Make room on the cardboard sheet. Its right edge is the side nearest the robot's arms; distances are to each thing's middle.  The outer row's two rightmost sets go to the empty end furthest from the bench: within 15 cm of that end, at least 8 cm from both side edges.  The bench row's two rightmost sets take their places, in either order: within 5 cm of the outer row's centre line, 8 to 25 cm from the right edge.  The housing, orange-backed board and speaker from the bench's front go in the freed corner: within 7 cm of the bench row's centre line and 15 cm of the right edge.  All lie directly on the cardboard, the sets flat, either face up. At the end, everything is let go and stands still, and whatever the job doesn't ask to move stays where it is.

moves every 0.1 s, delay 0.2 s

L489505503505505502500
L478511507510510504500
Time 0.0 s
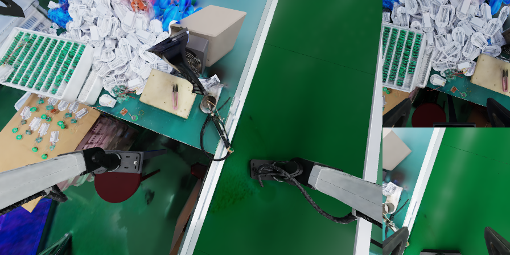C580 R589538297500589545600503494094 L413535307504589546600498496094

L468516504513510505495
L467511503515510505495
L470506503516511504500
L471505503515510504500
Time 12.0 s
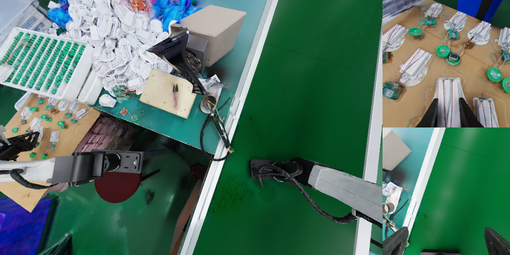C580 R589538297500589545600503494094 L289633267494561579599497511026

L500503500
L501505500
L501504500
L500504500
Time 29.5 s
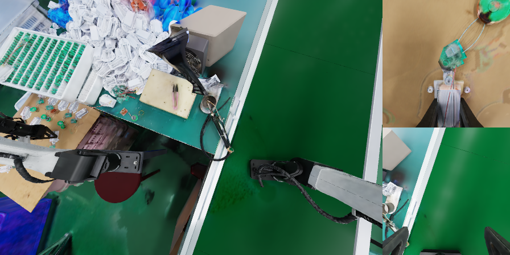C580 R589538297500589545600503494094 L306643261503598479400501493025

L501468501
L501459501
L501469501
L503483500
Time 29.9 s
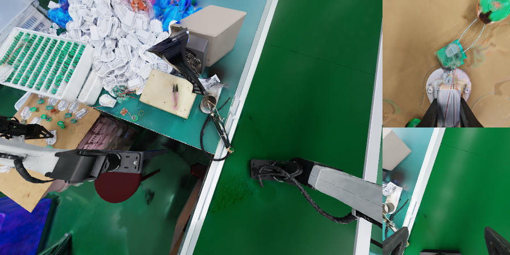C580 R589538297500589545600503494094 L305638261502598479400501493026

L506498499
L509506498499500496490
L508507498499500497490
L507507498
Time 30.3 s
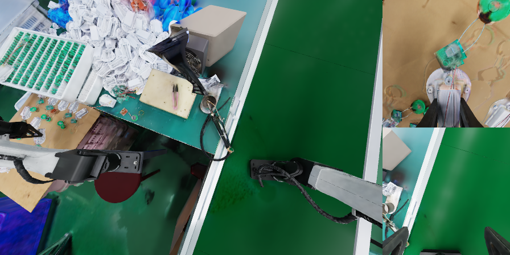C580 R589538297500589545600503494094 L304630261500598480400499493026

L507507498
L507507498
L505505499
L503503500
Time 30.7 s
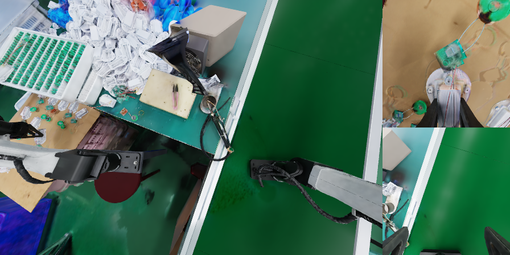C580 R589538297500589545600503494094 L305631261501598480400500493026

L501502500
L501502500
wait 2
L492497488500508501490
L485493475501516501490
L484493478501515502490
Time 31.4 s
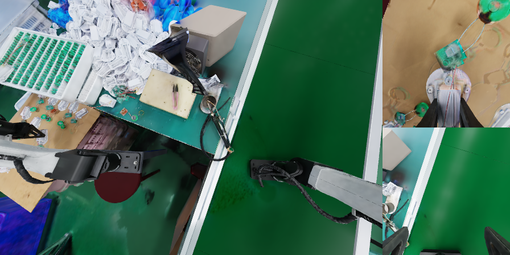C580 R589538297500589545600503494094 L306631261503598479400502494026

L478493468501516503490
L476494463501518504490
L479493473501515504490
L478492469501515504490
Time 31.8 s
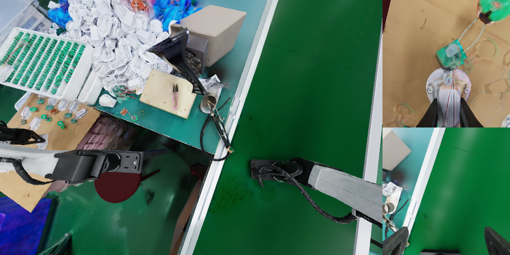C580 R589538297500589545600503494094 L305633254504598479400505507026

L475491467501516505490
L472491461502518506490
L471490455502519506490
L475490467501515506490
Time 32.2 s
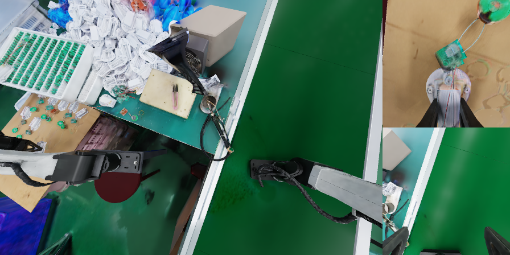C580 R589538297500589545600503494094 L302633244503598479402507521026

L474490469501516506490
L472490470502518506490
L473490478502515507490
L469491472502516507490
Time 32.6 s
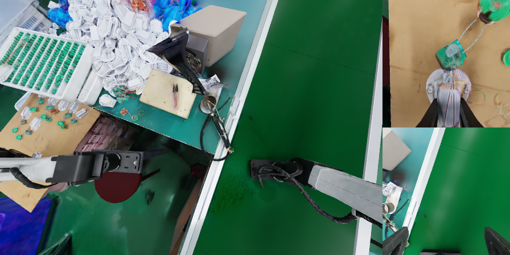C580 R589538297500589545600503494094 L299633231501598480406508533026

L469495465502518507490
L471496473502515506490
L476510474503514504490
L480522479503514503490
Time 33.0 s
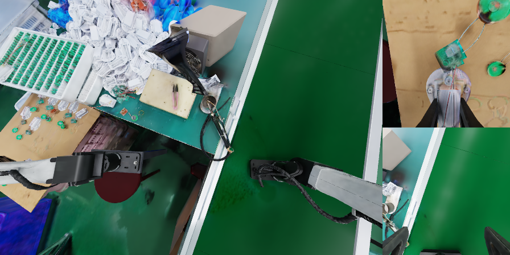C580 R589538297500589545600503494094 L293629222495598480412505547026

L484531482504514501490
L487533484504512500490
L486530488504508502490
L486526494503506503490
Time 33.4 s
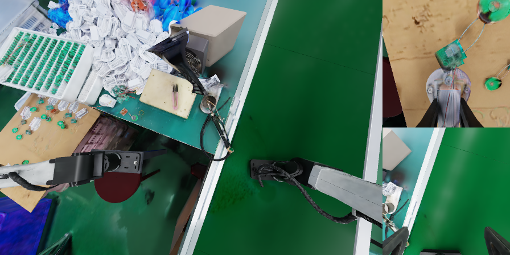C580 R589538297500589545600503494094 L290631214492598480417505556026

L486524498503504504490
L486523500503503504490
L486523499504502505490
L487522498504502505490
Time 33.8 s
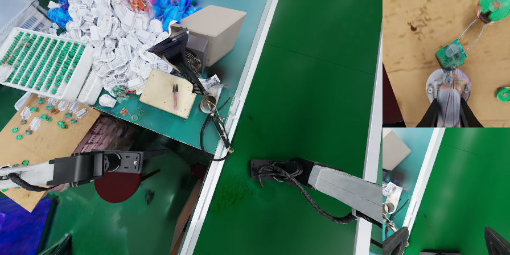C580 R589538297500589545600503494094 L290636211494598481420507560026

L486522498504502505490
L487523497503502504490
L489522497503501504490
L489519498503501504490
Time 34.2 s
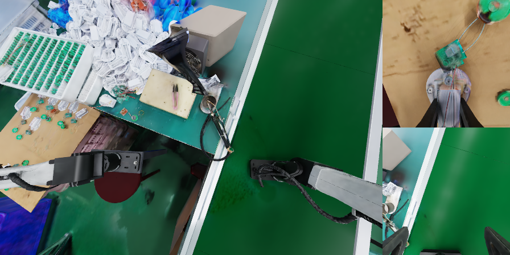C580 R589538297500589545600503494094 L289638211493598481421506561026

L489515498503501505490
L490514498503501504490
L490515498503501504490
L492515498503500504490
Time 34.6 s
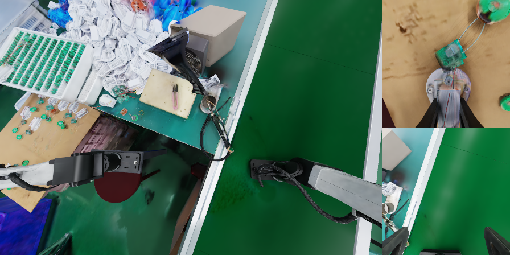C580 R589538297500589545600503494094 L289639211493598481421506561026

L492513499503500503490
L494508499502500503490
L495503501
L496499501
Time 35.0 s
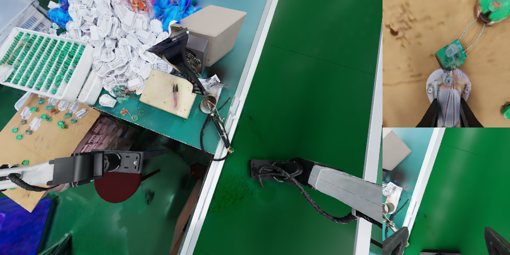C580 R589538297500589545600503494094 L288643211491598483421503561026

L499500501
hold
hold
L501500500500500499517
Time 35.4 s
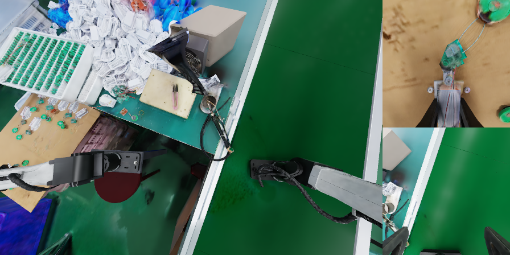C580 R589538297500589545600503494094 L286643211489598484421501562026

L501500500500500499517
L501500500500500499515
L502500501
L502501501
L502501500
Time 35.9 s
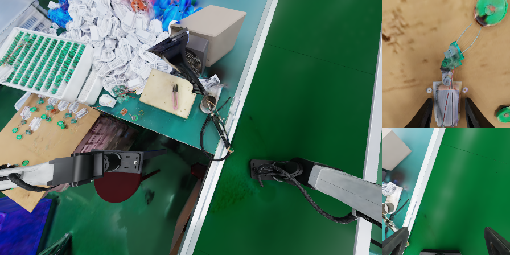C580 R589538297500589545600503494094 L286643211488598484421500562041

L498477500500500501500
L493453499499500504500
L487431501498507508500
L480409503496513513500
L479415503496512514500
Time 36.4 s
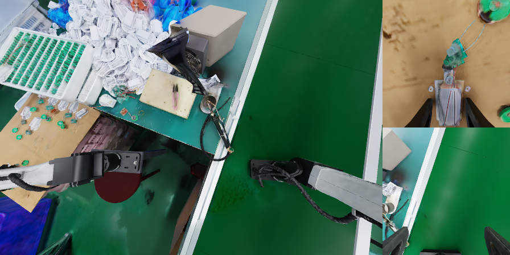C580 R589538297500589545600503494094 L287643211490598484422502562041

L487434510496517512500
L500462517495521508500
L510484523495525505500
L507488527495528506500
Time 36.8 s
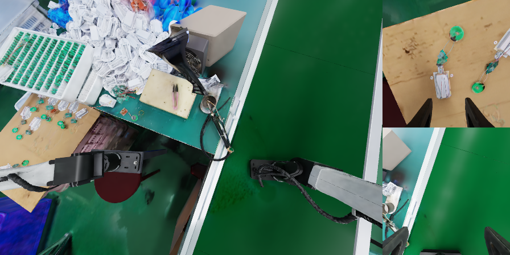C580 R589538297500589545600503494094 L284624211479596483429498571041

L497479528496530511500
L490470526496530515500
L488466525497530517500
L489467525497530517500
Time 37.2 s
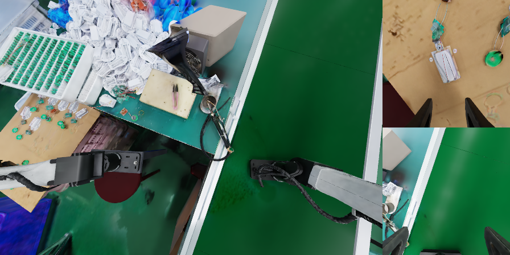C580 R589538297500589545600503494094 L293631218482597486450503587041

L491470527498530517500
L493473528499531516500
L493474529499531516505
L493473529500531516505
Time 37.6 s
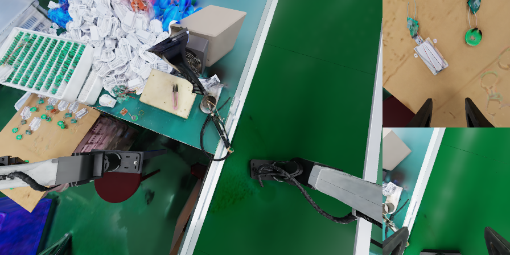C580 R589538297500589545600503494094 L297630224473596491475502597041

L494472529500530516500
L495472529501530516500
L496471530502530517500
L496471530503531517500
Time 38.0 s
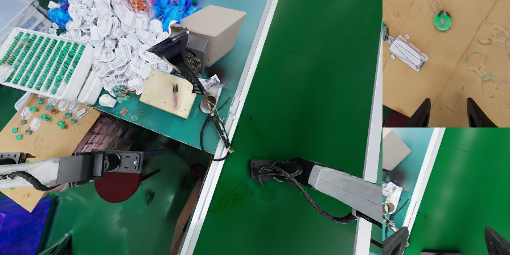C580 R589538297500589545600503494094 L301632230468595500503501600045

L498474530503530515500
L499477530504529514500
L501480529504528513500
L504482529505527512500
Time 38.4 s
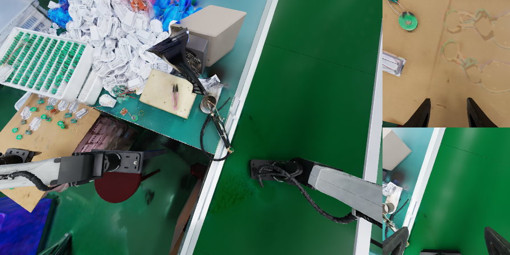C580 R589538297500589545600503494094 L305632236465593511529499596045

L503480529505528513500
L502478531506529513500
L501475532507530514500
L502475533507531514500
